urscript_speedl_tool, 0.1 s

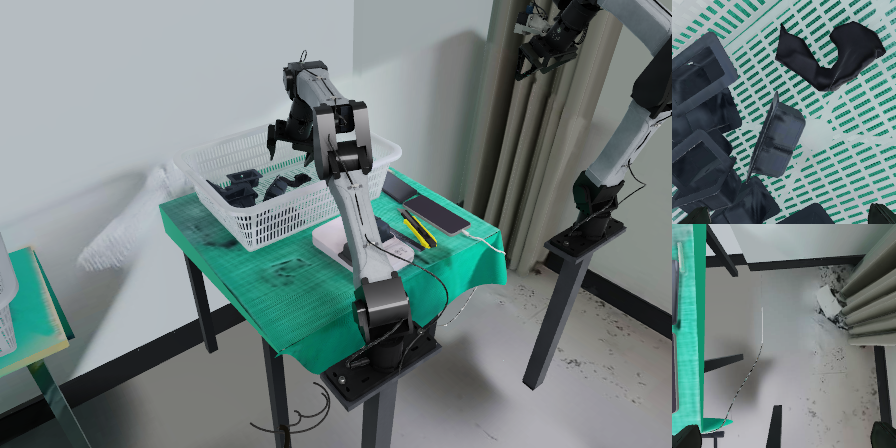R 468 380 1154, -26 88 39, 83 0 56, 92. L -114 565 1063, -28 93 24, 96 26 11, 83. Camera 692, 0 58 81, 100 0 0

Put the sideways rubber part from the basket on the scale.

speedl(in_tool([0.000, 0.000, 0.000, 0.00, 0.00, 0.00]), a=5) # right
rq_move(0) # right
speedl(in_tool([-0.073, -0.005, 0.085, 0.03, -0.25, 0.78]), a=5) # left
rq_move(24) # left
